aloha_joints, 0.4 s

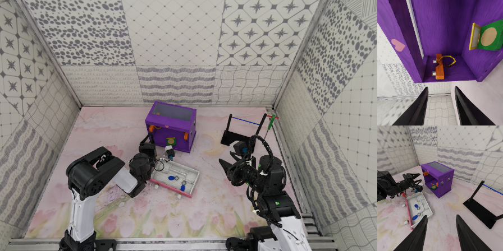R joints 7 35 30 -16 -26 -11, 254 -202 238, 78 53 -33, 56 -83 0, 51. L joints -37 120 38 80 -34 91, 423 110 116, 100 -4 -4, -4 2 -100, 49. Camera -117 -56 884, 63 -1 -78, -1 -100 1
[-0.641, 2.090, 0.662, 1.397, -0.601, 1.585, 0.52, 0.122, 0.607, 0.516, -0.277, -0.454, -0.185, 0.54]

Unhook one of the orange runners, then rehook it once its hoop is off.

[-0.641, 2.094, 0.665, 1.413, -0.608, 1.581, 0.53, 0.122, 0.607, 0.516, -0.277, -0.454, -0.185, 0.54]
